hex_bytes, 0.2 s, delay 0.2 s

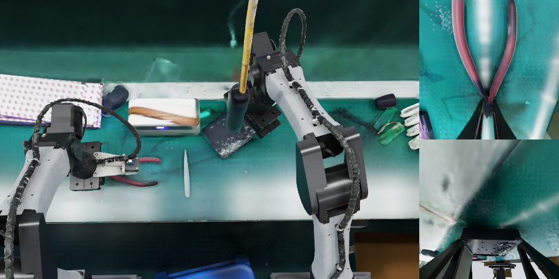R 78 1033 323, -25 96 -13, 64 6 -77, 85. L -241 1040 201, 19 98 2, 2 1 -100, 16. Camera 1054, 0 97 26, 100 0 0

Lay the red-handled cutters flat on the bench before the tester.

7F98127FE7E7806809870800800800800800800FFF
